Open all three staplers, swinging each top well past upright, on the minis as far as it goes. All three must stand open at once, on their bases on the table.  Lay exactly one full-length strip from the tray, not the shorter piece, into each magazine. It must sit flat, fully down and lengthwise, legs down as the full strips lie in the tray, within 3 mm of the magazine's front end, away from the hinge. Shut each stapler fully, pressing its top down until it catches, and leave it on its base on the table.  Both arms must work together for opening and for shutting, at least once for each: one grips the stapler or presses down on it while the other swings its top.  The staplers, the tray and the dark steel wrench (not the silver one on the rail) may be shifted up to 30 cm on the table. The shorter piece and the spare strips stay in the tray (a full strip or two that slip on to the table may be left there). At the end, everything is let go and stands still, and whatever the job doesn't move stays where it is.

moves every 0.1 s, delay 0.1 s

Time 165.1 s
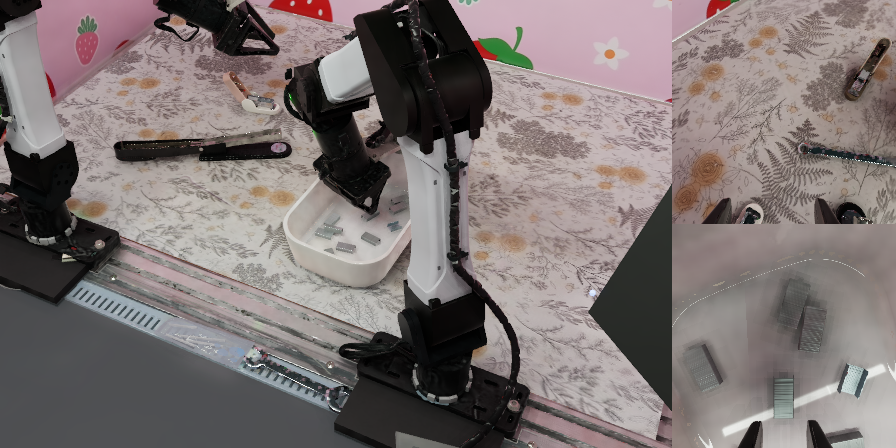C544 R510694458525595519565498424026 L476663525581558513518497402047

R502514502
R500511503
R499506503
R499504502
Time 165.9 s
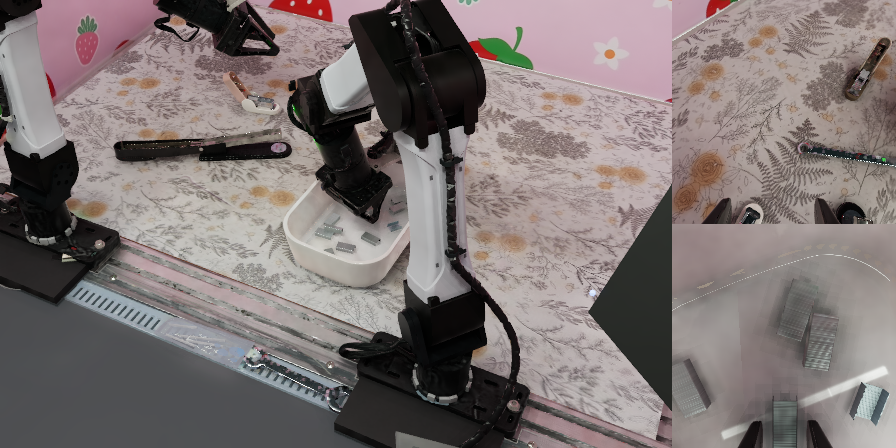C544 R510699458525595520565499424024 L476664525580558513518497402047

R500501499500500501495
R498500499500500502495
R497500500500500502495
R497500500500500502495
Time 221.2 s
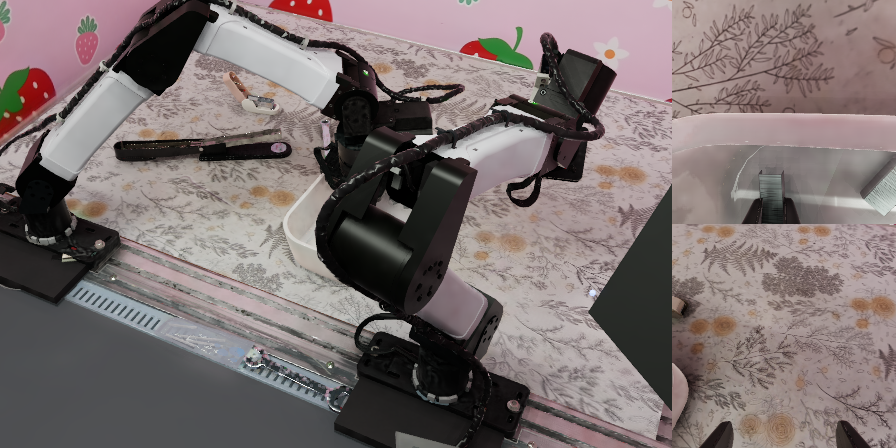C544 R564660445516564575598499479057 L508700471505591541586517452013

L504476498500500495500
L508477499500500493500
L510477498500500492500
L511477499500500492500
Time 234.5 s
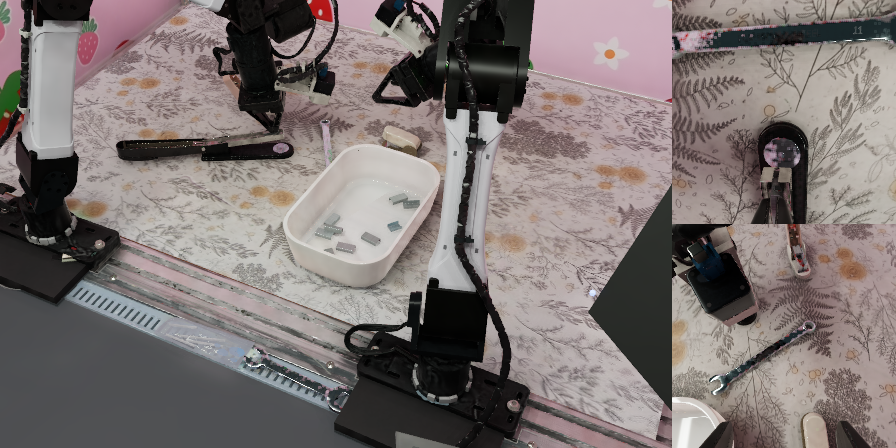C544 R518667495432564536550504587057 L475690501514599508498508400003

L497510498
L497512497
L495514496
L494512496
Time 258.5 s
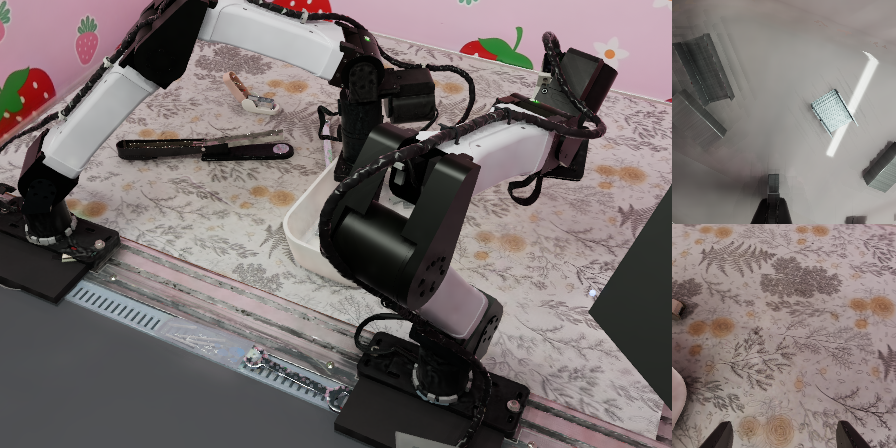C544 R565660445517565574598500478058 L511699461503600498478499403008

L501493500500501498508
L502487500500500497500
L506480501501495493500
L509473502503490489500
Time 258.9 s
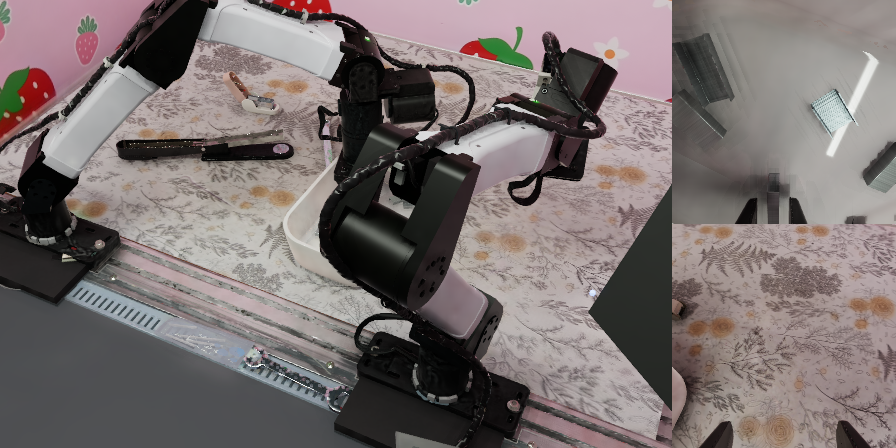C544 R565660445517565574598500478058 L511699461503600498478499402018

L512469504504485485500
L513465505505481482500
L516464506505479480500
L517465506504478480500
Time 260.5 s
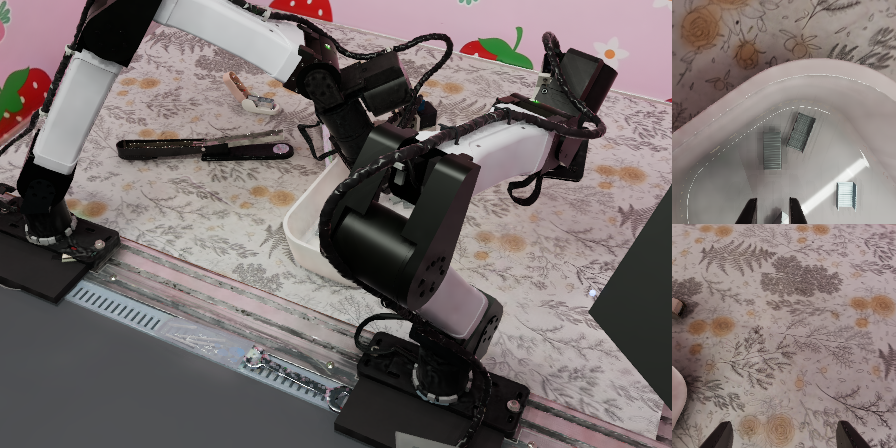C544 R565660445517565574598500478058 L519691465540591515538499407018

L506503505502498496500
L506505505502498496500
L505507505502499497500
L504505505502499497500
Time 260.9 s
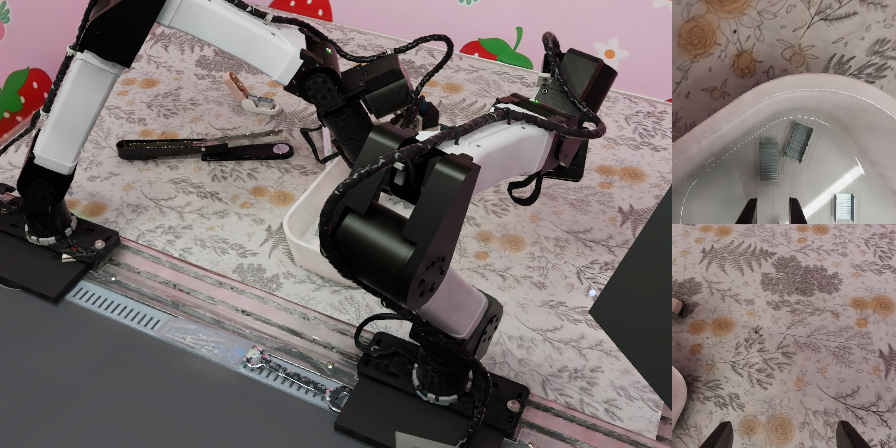C544 R565660445517565574598500478058 L520693465541590516538499408018

L504501505502499497500
L503498505502499497500
L503497505502499497500
L503497505502499497500
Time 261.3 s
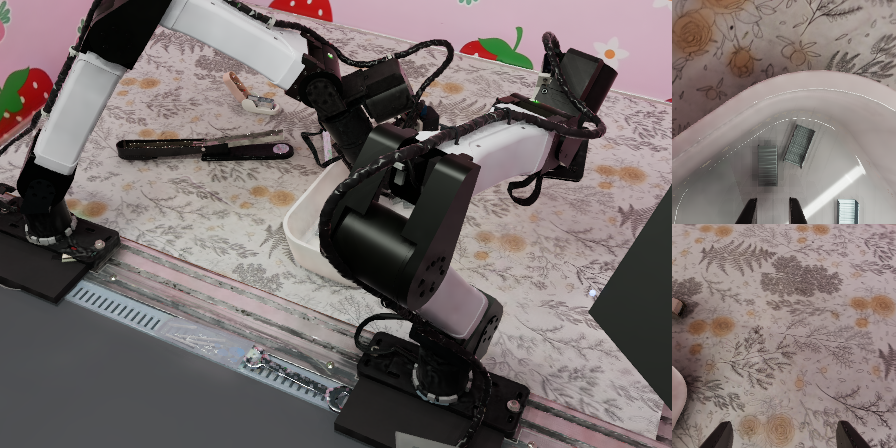C544 R565660445517565574598500478058 L521694465541590516538499408018

L503497505502499497500
L503497504502499497500
L502497504
L502496503
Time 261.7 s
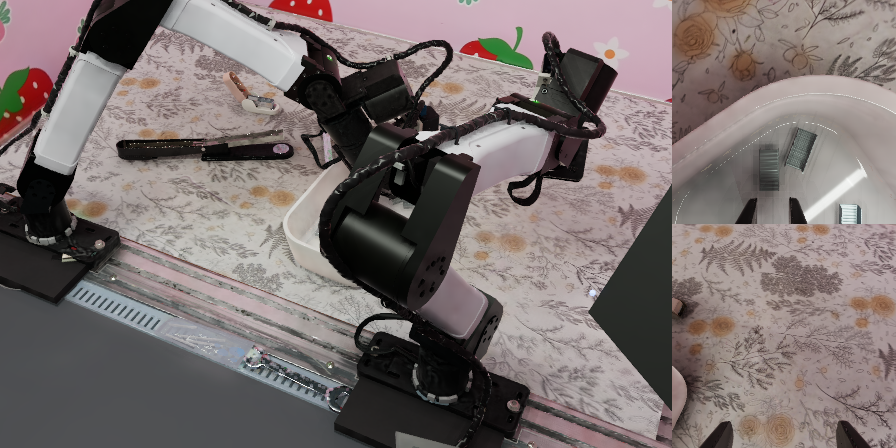C544 R565660445517565574598500478058 L521694466542589517539499408018

L501496502
L501496501
L500496501
L500497501
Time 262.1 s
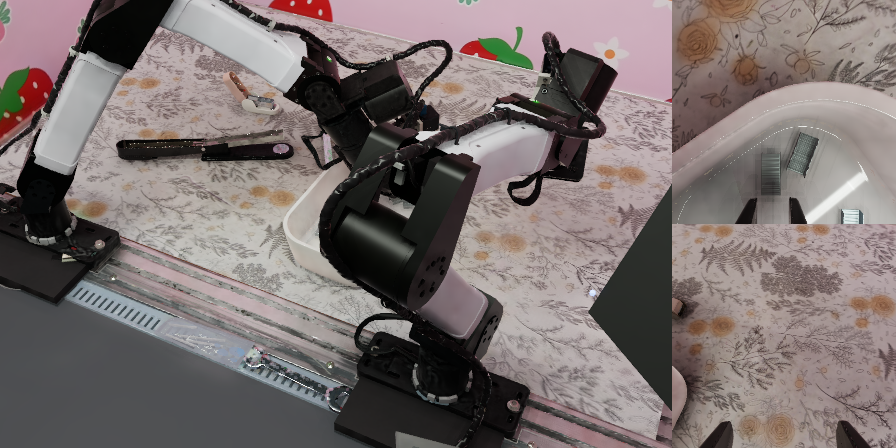C544 R565660445517565574598500478058 L521694466543589518539499408018

L500497501
L500497500
L500497499
L500497499
L500497499
L500497499
L500497499
L500497499
L500497499
L501497499
L500499499
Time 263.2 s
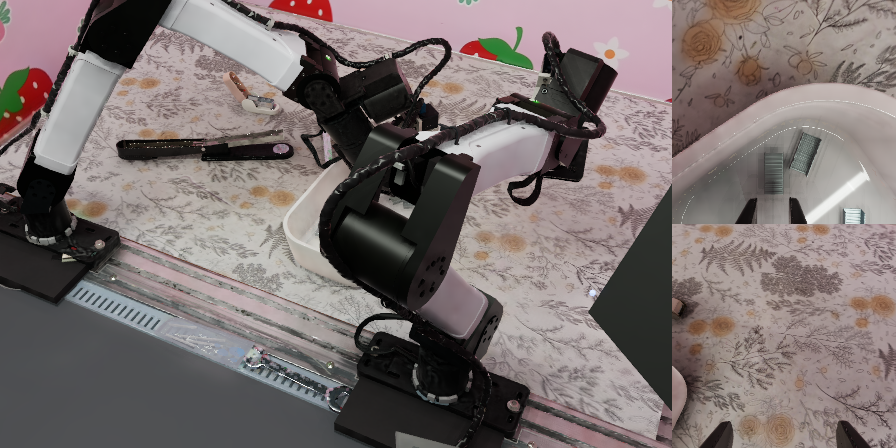C544 R565660445517565574598500478058 L521694467543588518539499408018

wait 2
L502506500
L503513501
L504517501
L504522501
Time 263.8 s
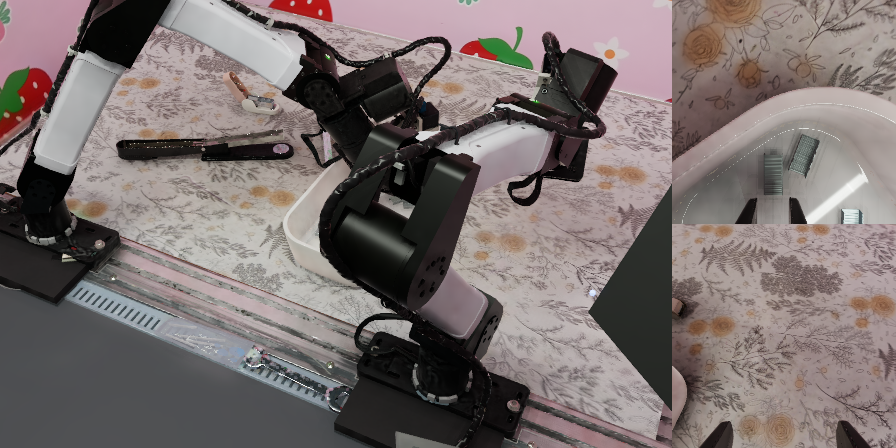C544 R565660445516565574598500478058 L522693467544588518539499408018

L502524501
L501528501
L500527501499500503500
L499525501499500504500
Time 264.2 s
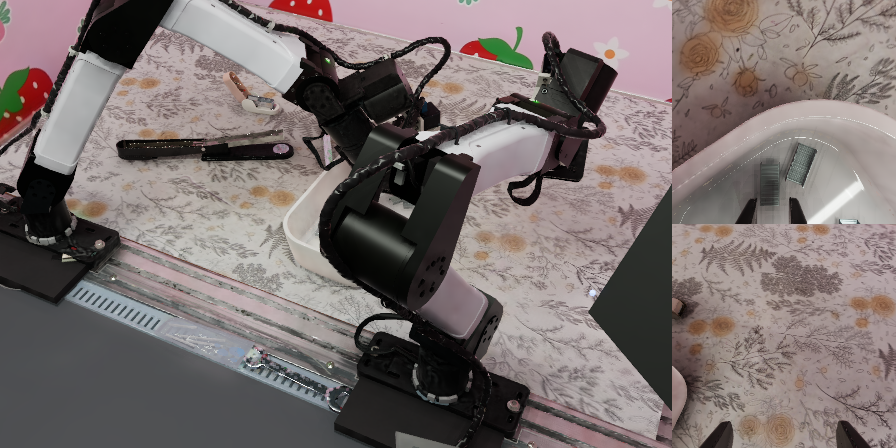C544 R565660445516565574598500478058 L523694467546587518539498408018

L498522501499500504500
L498521501499500503500
L498521501499500503500
L498521501499500504500
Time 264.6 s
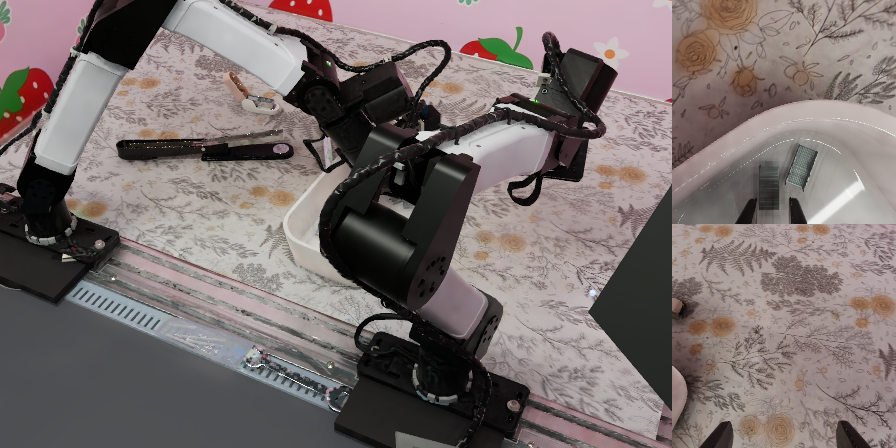C544 R565660445516565574598500478058 L523695467546587518539498408018

L498518501499500504495
L498511500499500502495
L501502500500500500495
L501501499500500500495
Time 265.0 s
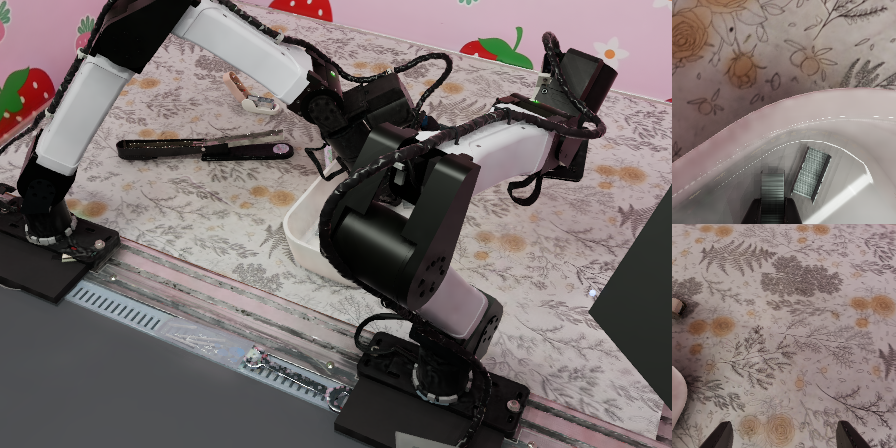C544 R565660445516565574598500478058 L522700467544588518540499408013

L500501499500500500495
L500501499500500500495
hold
hold
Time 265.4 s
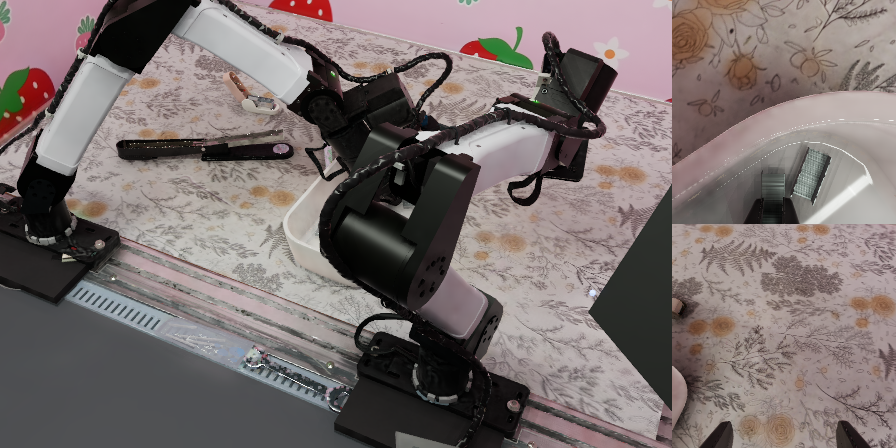C544 R565660445516565574598500478058 L523700467544588518540499408011

L502488499500500498508
L505475500500500495500
L505476500500500495500
L504476500500500495500
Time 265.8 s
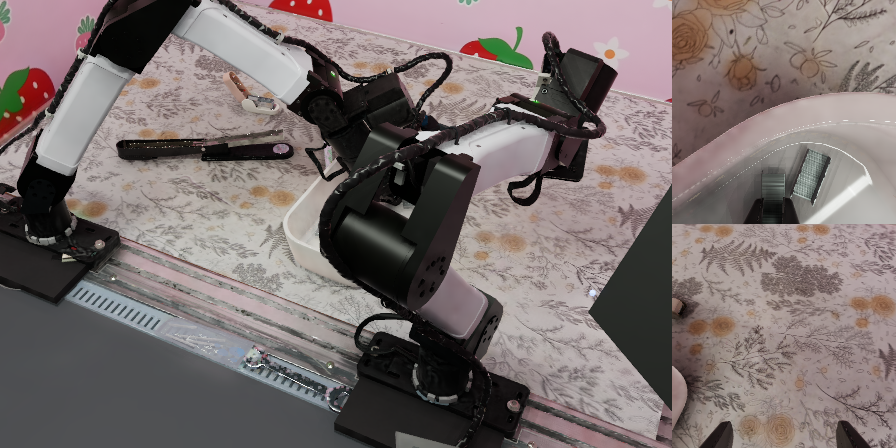C544 R565660445516565574598500478058 L523700467544588518540499408012

L504476499500500495500
L504477499500500495500
L504477500500500495500
L504477500500500495500
L504478500500500496500
L502485500
L501494500
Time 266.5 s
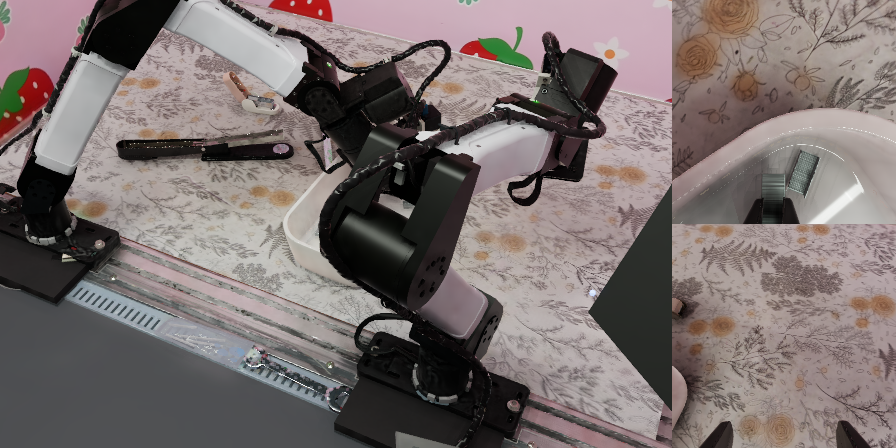C544 R565660445516565574598500478058 L524695467548586518540498408012

hold
hold
hold
hold
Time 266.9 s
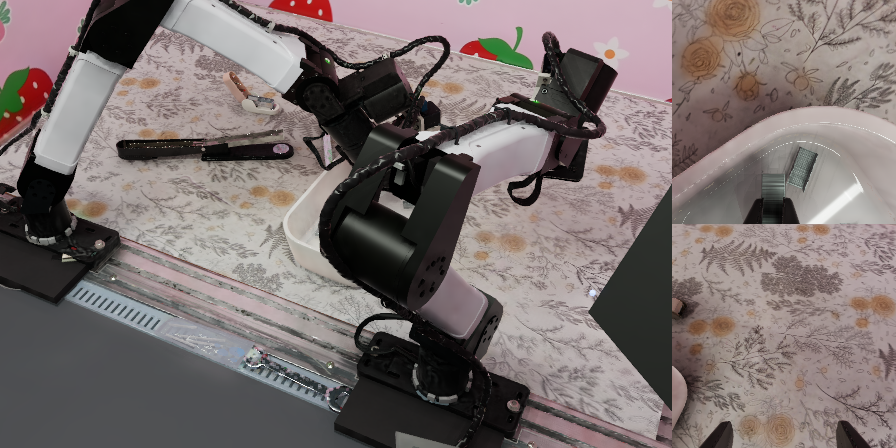C544 R565660445516565574598500478058 L523694467547586518540498408012

hold
hold
L500503500
L499503500
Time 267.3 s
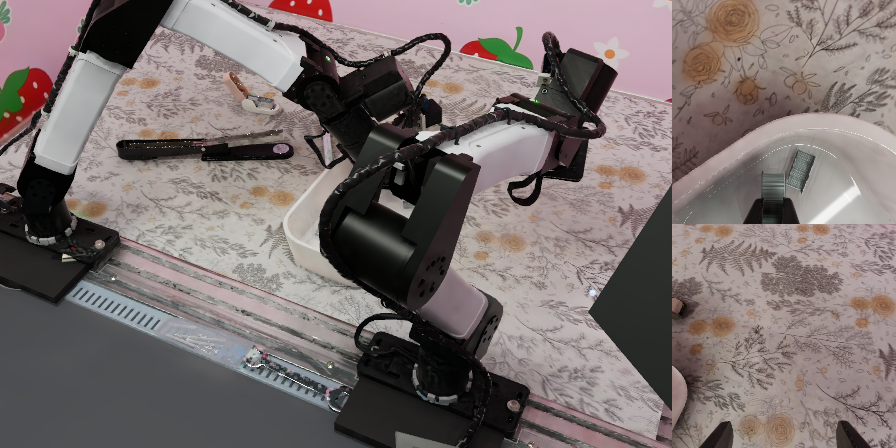C544 R565660445516565574598500478058 L524693467548586518540497408012

L499503500
L499503500
L499503500
L499503500
L500503500
L499503500
L499503500
L499503500
R494497512499492500500 L501496500500500499500
R487495523497484499500 L502489500500500497500
R481492533497478499500 L499475502501500495500
R479486538499475498500 L495460503501501493500
R485486526500482498500 L495461503501501493500
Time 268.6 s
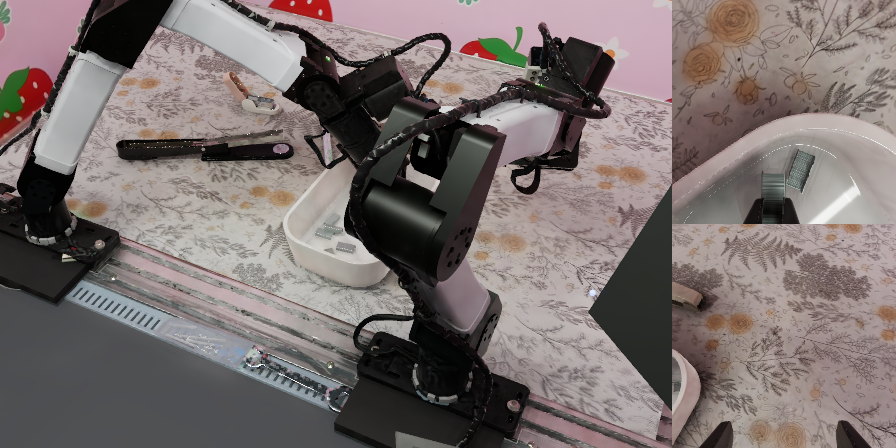C544 R561661452505568573600501493058 L524692467548586518539497408012

R486489522500484499500 L484459507501501495500
R485492520500484499500 L474465509501502498500
R482493524499483500500 L463470510500503501500
R481494526499482500500 L458472511501504503500
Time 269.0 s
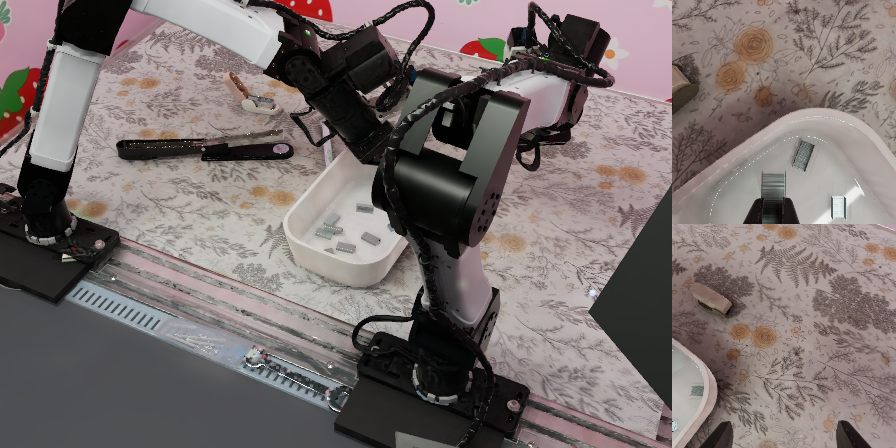C544 R557659459493569572599500510058 L520682469553583518540495408012

R480494526500482500500 L457474510501505503500
R479495525500482500500 L456478509502506504500
R478497524500481501500 L455488513503508506500
R477498524500481501500 L455494517504510508500
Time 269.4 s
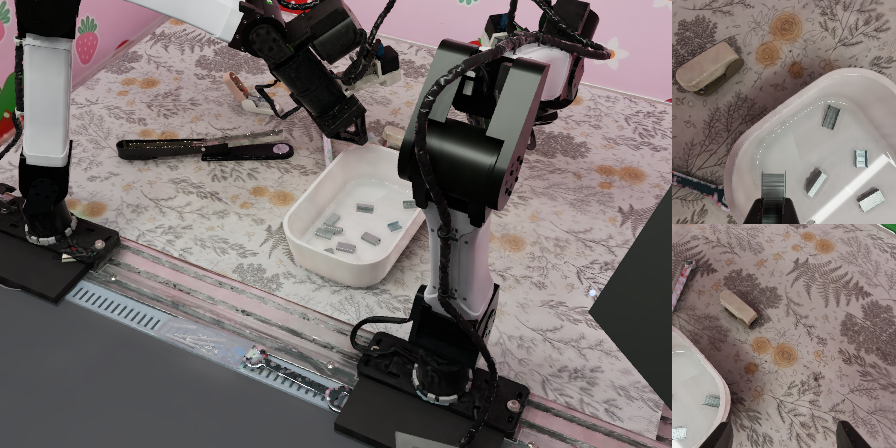C544 R552659467480569569596500527058 L508674474551584517538496407012

R477498523500481501500 L456499520505510509500
R474500523500481502500 L459504522506512511500
R473500523500481502500 L462508523507513511500
R473502522500482502500 L464510524508514512500
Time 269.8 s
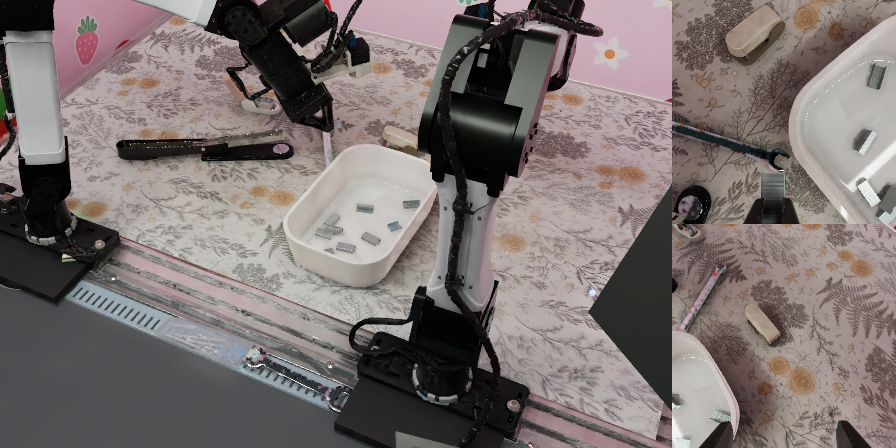C544 R545659474468569565590500545058 L496675482545588518532503405012

R472503521500482502500 L463512524507515512500
R471504520500481503500 L463511524506516512500
R470505520500481503500 L464510523506516512500
R466507520500480504500 L463508522503517512500
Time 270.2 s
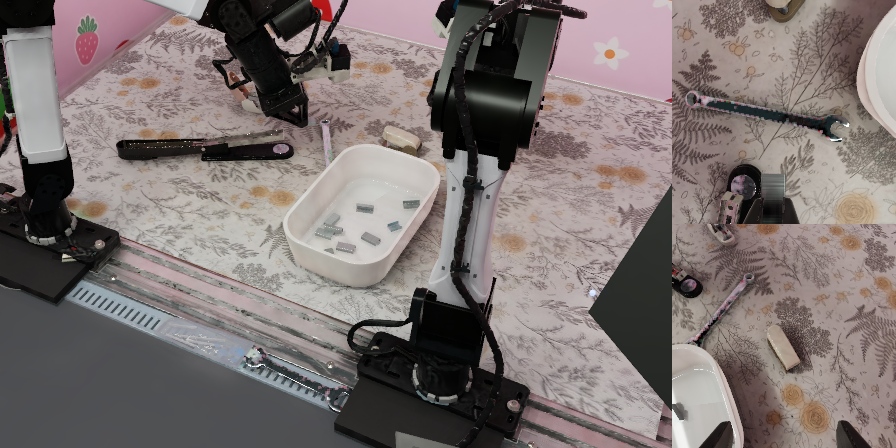C544 R538661482456568558580501560058 L486680492536591519521512403012

R464509519500480504500 L464507518501517512500
R468508515500482504500 L468505513499516510500
R472507512500484504500 L475505507496514508500
R476506509500486504500 L482504502494513506500
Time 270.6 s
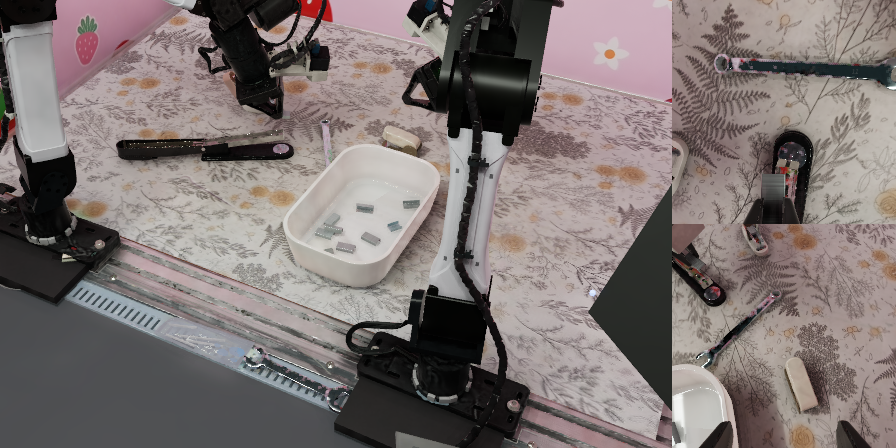C544 R529664488445567550568501574058 L476682501528594518509516402012

R478505508500488504500 L486503500493511505500
R481505505499490504500 L491503499494509504500
R484504503498492503500 L495505496495507503500
R486503503498493503500 L498507493496505502500
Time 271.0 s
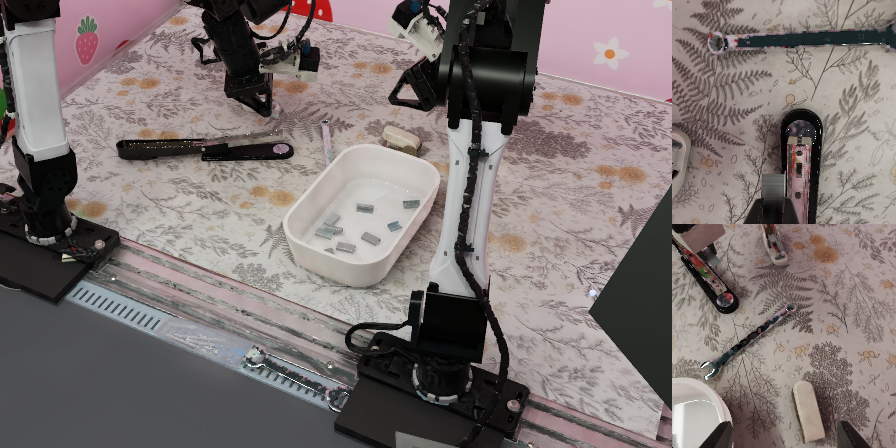C544 R524666491439565545560501580058 L472683503525596512501512401012

R486503502498494503500 L500508492497503501500
R487504502498494503500 L500508493498502501500
R487505501497494504500 L500507493498502501500
R487505502498494504500 L499507494498502501500
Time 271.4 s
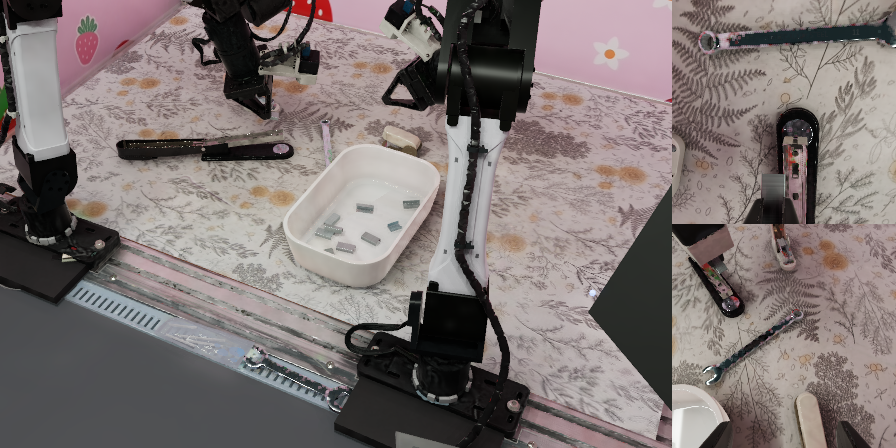C544 R521667493436565542556500583058 L472684503525596510499511401012

R489504501497495503500 L498507494498502501500
R491503500497496503500 L498507494498502502500
R493501500497498503500 L499507493498502502500
R494502499497498503500 L498506494
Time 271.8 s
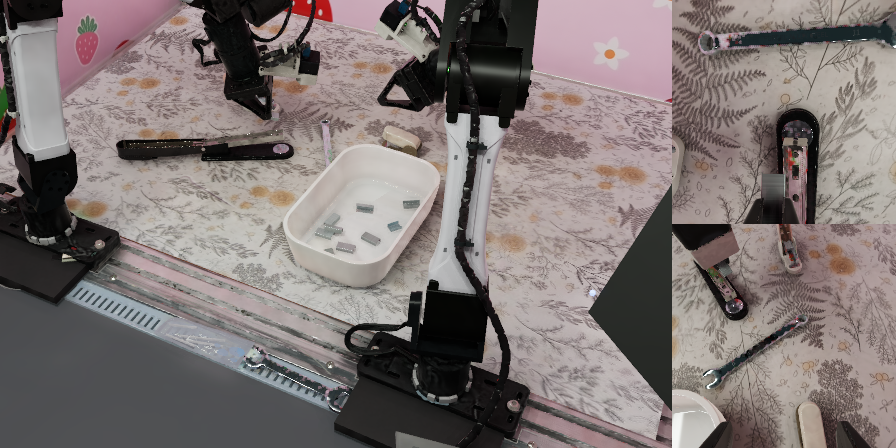C544 R520667493435564541553500585058 L473684502525596510499510401012

R494502498497498503500 L498504495
R494502498497498503500 L499502497
R495502499497499502500
R497501499
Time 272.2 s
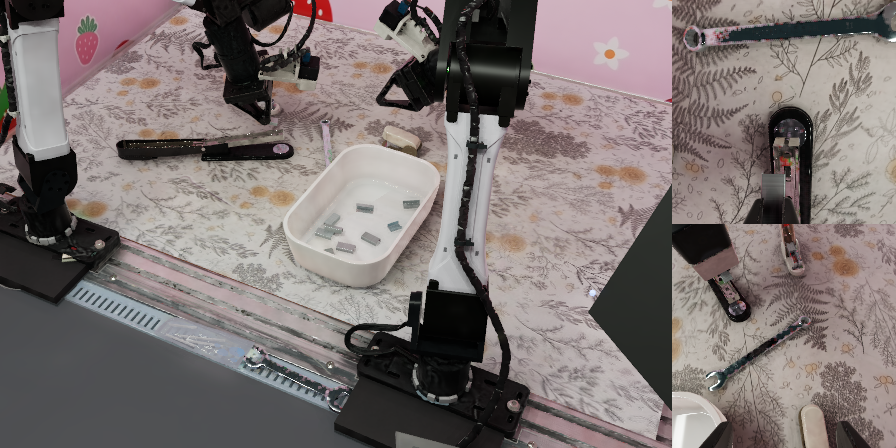C544 R519668493433563539552502585058 L472686501524597509498509400012

hold
hold
hold
hold
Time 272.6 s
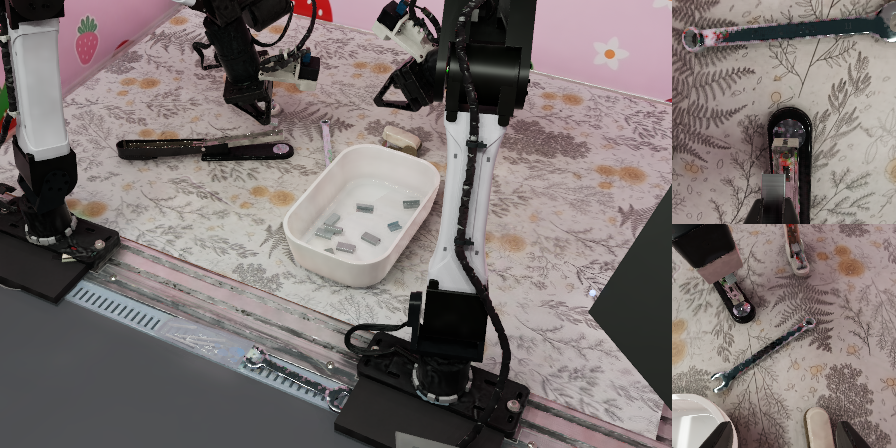C544 R518668493433563538552504586058 L472686501524597508498509400012

hold
L500503500
L501506500
L502508500
L502509501
L503509501
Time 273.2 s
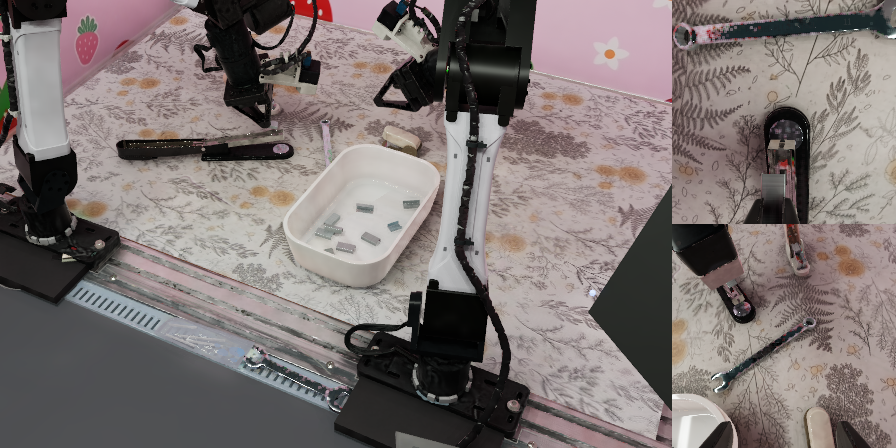C544 R518668493433563538552504586058 L472687501523597507497508400012

L503508502
L503508502
L503505503
L502503502
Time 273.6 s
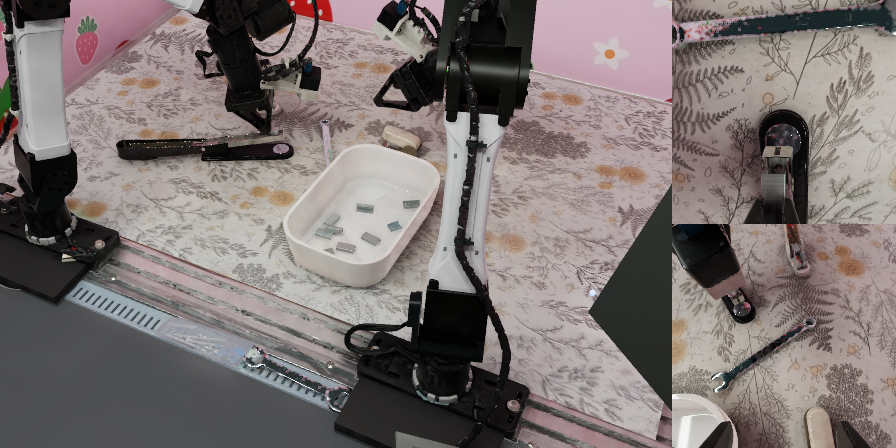C544 R518668493433563538552504586058 L472689500523597507497508400012

L502503502
L502503502
L501503502
L501503502
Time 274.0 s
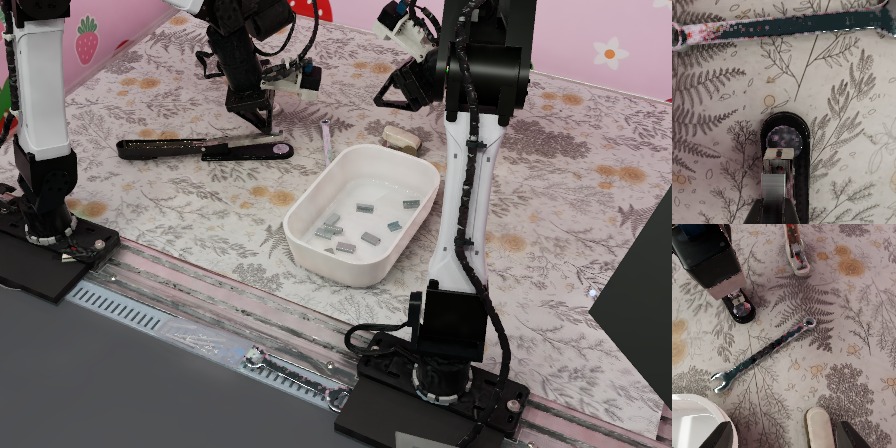C544 R518668493433563538552504586058 L472690501523597508497509400012

L501503501
L501502501
hold
hold
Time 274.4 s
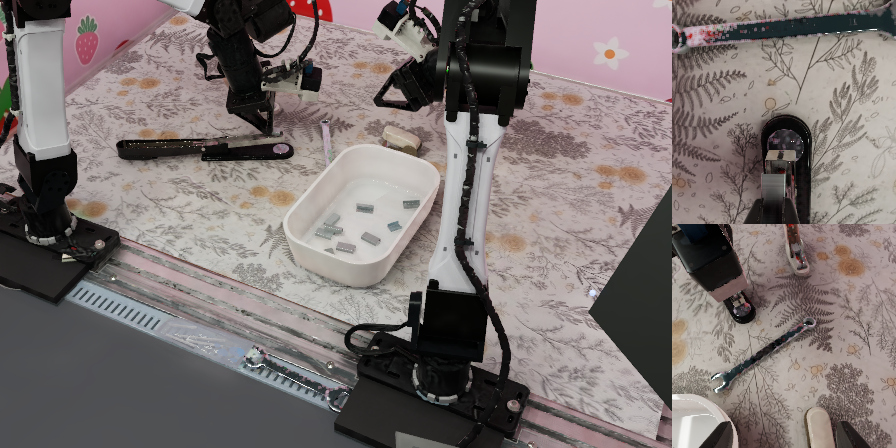C544 R518668493433563538552504586058 L473690501524597508497509400012

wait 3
L499500498499500500500
L499500497498499500500
L499500495497499500500
L499500494496499499500
L499500493496499499500
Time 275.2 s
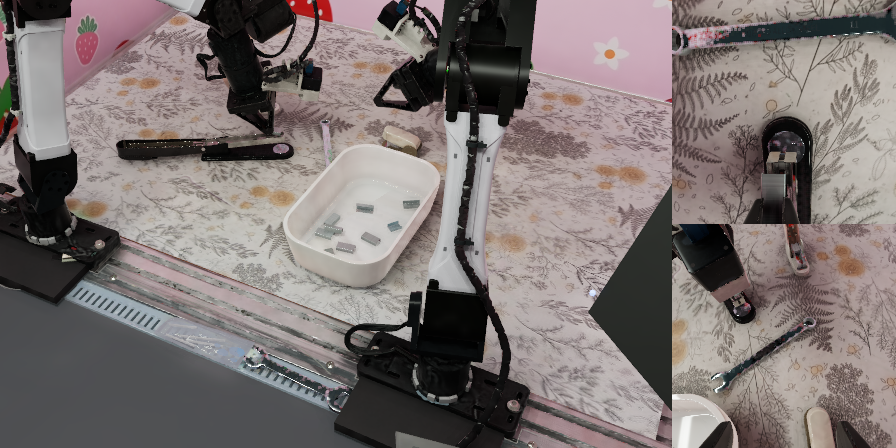C544 R518668493433563538552504586058 L473690501524597508498509400012

L499500492495499500500
L499500494496499500500
L498499495497500500500
L498499495
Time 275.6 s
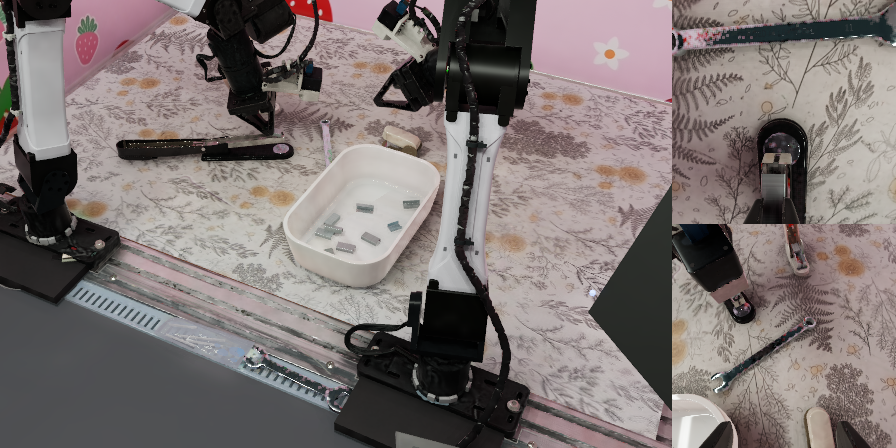C544 R518668493433563538552504586058 L473690500525597507499507400012

L498499495
L498499495
L498499496
L498500497
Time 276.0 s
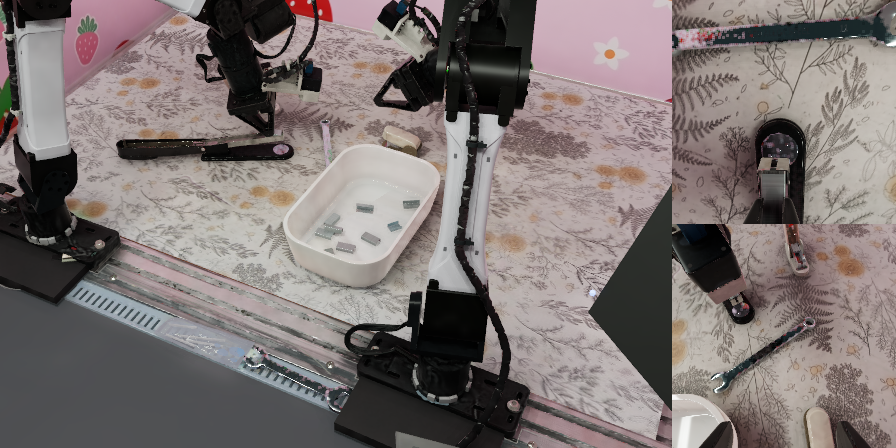C544 R518668493433563538552504586058 L473691500525597505498506400012

L500500499
hold
L502500501
L503500501501500499500
L504500502
L505500502501500498500
L505500502
L505500502
L505500502
L505500502
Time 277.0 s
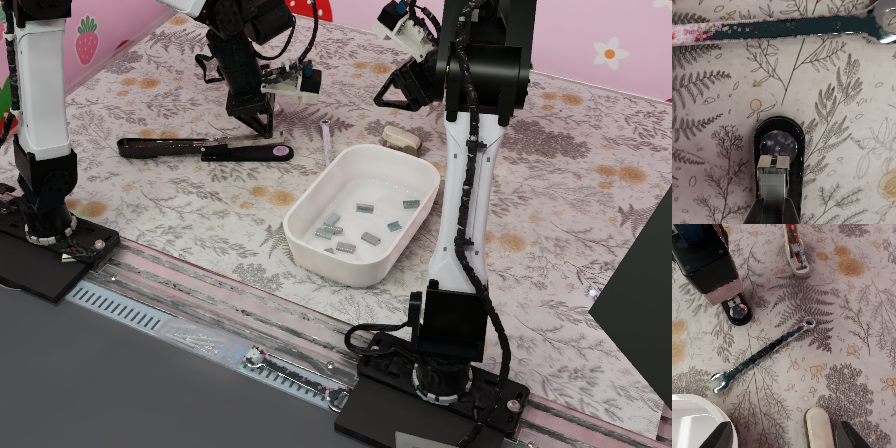C544 R518668493433563538552504586058 L473691499525597504498504400012

L505499502
L503499502
L502499502
L501499502
